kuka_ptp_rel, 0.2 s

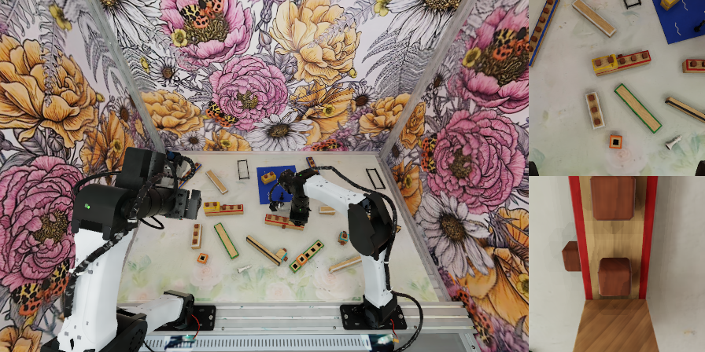R joints 34 120 96 -68 2 -44, 326 -91 50, -2 -5 -100, 98 -20 -1, 31. L joints -12 68 107 -93 -1 -2, 214 263 363, 58 -11 -81, -18 -98 0, 92. Camera -124 54 866, 64 -1 -77, -1 -100 1

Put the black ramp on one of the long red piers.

R: PTP_REL {A1 -0.06, A2 -0.84, A3 -1.09, A4 1.24, A5 -0.19, A6 -0.06}
R: GRIP(55.7)
